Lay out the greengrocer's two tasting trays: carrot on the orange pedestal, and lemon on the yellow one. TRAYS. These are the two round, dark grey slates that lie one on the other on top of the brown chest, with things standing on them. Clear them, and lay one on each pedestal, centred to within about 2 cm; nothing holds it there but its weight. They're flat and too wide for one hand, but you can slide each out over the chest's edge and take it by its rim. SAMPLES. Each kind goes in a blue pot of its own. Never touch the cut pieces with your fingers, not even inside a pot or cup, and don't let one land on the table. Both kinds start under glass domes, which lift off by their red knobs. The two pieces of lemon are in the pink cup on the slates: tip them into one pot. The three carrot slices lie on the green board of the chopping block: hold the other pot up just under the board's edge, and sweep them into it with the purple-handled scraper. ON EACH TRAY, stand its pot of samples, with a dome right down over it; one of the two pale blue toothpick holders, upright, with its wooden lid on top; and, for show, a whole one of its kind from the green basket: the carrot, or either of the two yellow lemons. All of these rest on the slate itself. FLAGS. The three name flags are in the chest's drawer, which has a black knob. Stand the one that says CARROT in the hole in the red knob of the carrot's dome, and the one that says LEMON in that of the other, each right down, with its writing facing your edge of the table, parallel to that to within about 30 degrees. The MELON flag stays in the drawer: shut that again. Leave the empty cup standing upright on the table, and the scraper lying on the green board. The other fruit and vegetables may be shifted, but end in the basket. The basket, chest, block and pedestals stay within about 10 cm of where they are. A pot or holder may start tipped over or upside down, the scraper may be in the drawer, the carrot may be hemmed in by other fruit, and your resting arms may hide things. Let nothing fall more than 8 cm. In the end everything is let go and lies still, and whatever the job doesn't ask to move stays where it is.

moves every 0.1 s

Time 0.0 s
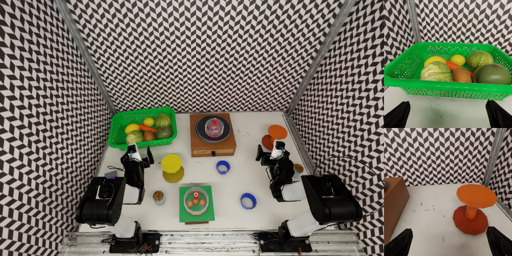C551 R595690375512516598599500488093 L433689369477516596597498523094

R489489510499500500460
R477478520498500500460
R464464530495499501477
R458457533493500501500
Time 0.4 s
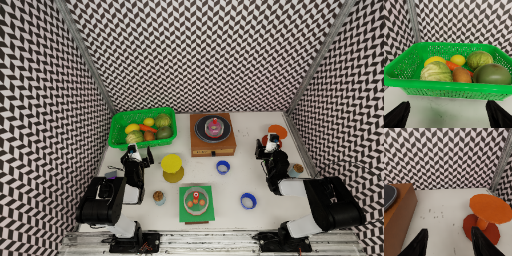C551 R585681382508516598600500492053 L433689369477516596597498523094

R456465530487502501500
R454478526482503500500
R450487521478503499500
R447492518476503499500
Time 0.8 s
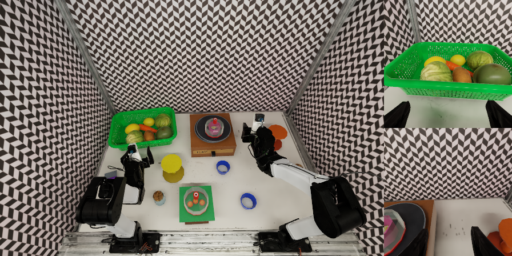C551 R566666393504524597600501496053 L433689369477516596597498523094

R444499512474503498500
R443503506474503498500
R444505498473503497500
R445506494473503497500
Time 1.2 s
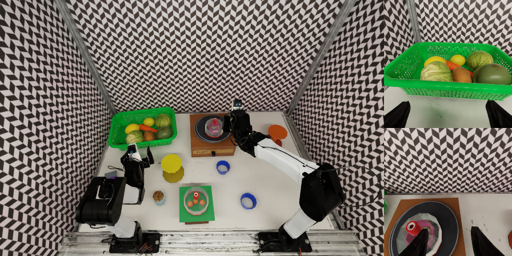C551 R542660398500542591600501500053 L433689369477516596597498523094

R450506488473503497500
R455505483473502497500
R477510482479503496500
R496514484485504495500
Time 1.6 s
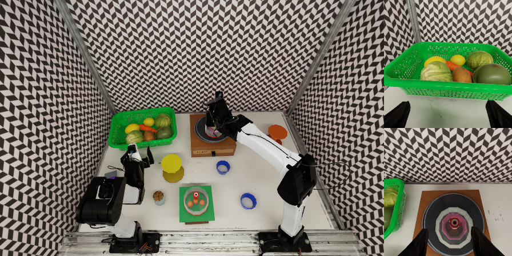C551 R526658396498558581600501502053 L433689369477516596597498523094

R509518486489504495500
R508513492493504497500
R505506497497503498500
R503502500498503499500
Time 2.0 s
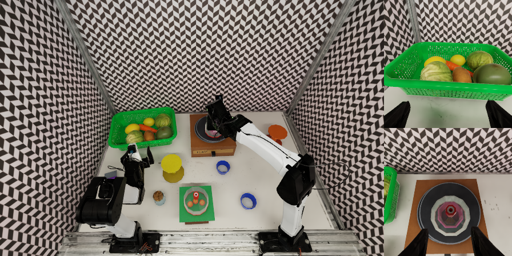C551 R527662393501564576600498500053 L433689369477516596597498523094

R502500501
R502498502
R502498500
R501498501
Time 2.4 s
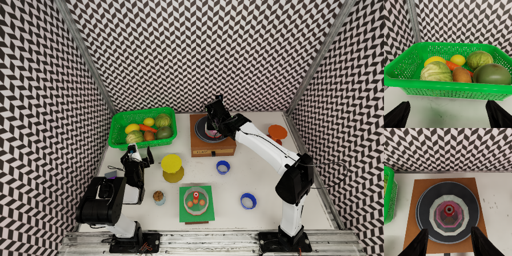C551 R528662393503565576600497498053 L433689369477516596597498523094

R500498501
hold
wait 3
R499511507
R499521513
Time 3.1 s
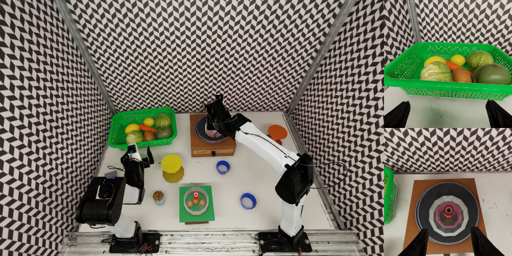C551 R528662394503565576600498498053 L433689369477516596597498523094

R498531521
R499539525
R498536525
R496528522501497500500
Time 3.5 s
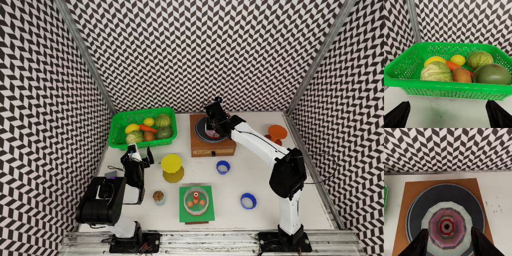C551 R529672402506565576600496495053 L433689369477516596597498523094

R494516514501496501490
R494507507501496501490
R495504502501496501494
R496504500500496501500
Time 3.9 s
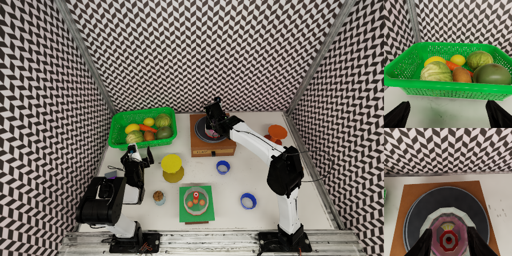C551 R528674404505564577600497496043 L433689369477516596597498523094

R496505500499496501500
R497506499499497500500
R498505499499497500489
R499504499499498500489
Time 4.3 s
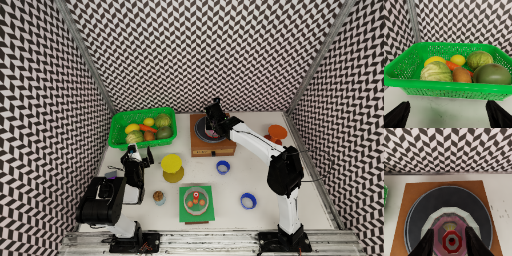C551 R527675404503564577600497498036 L433689369477516596597498523094

R500501499500499500493
hold
R501498500
R500497500
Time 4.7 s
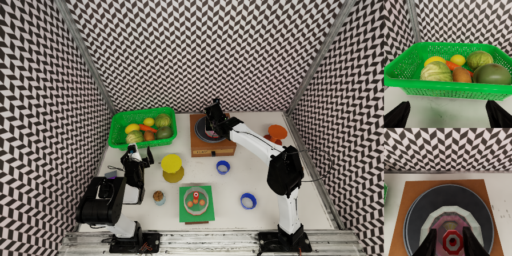C551 R527676404503565576600497499032 L433689369477516596597498523094

R500496500500500500469
R501496500500500500469
R500497499500500500482
R500496499500500500481
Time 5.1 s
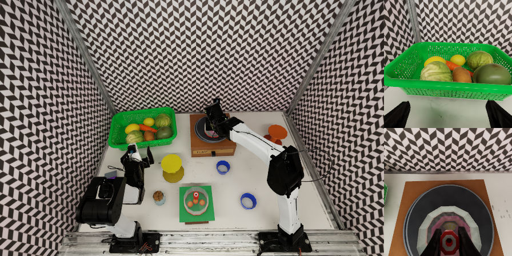C551 R527676404502565576600497499020 L433689369477516596597498523094

R500497499500500500481
R500486499
R500475499
R500465499
R499460502
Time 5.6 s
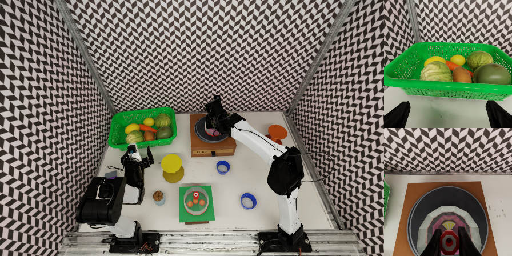C551 R527670404502565576600497499020 L433689369477516596597498523094

R500463501
R500470500
R500486501
R500498501
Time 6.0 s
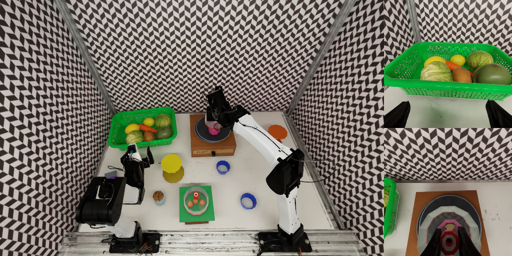C551 R527658404501563577600499499020 L433689369477516596597498523094

R500506501
R499506503
R498503504
R497500505
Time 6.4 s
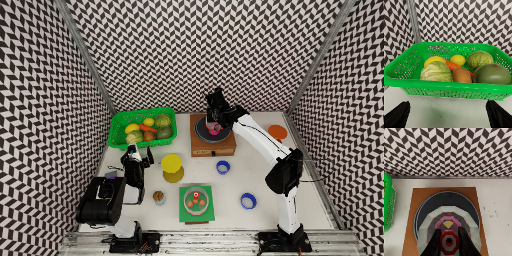C551 R528661403503566575600496499020 L433689369477516596597498523094

R498498504
R498496504
R499495503503501502490
R499495503503501502490
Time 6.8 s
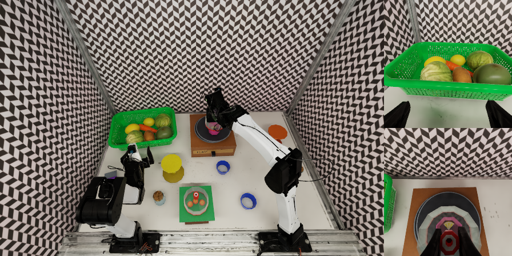C551 R527661404503565576600497499020 L433689369477516596597498523094

R499496502
R500498501
hold
hold
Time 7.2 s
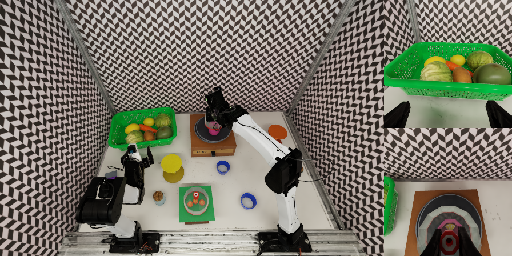C551 R527660404502564577600498499020 L433689369477516596597498523094

hold
R502501499
R502502499
R502501499
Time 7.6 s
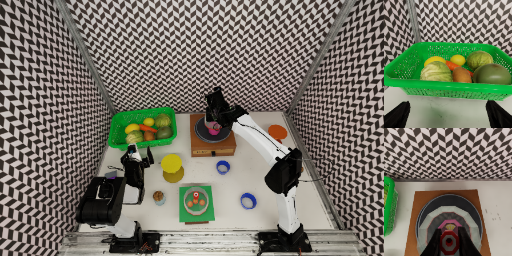C551 R527660404502564577600498499020 L433689369477516596597498523094

R502500499
R501499499
R501499499
R501498499
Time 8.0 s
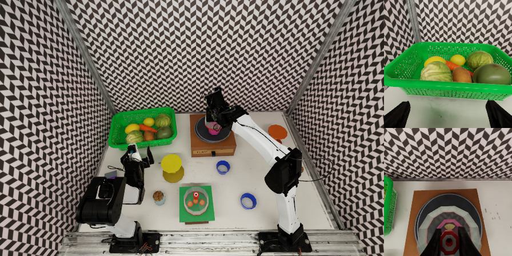C551 R527661404503564576600498499020 L433689369477516596597498523094

R501497499
R500497499
R500497499
R516493490
R531490480
R547483469
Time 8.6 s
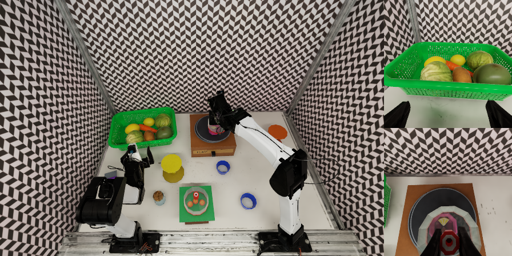C551 R533663400505567574600495497020 L433689369477516596597498523094

R553471467503499501490
R554466466504497502490
R552471464503496502490
R552482461501495501490
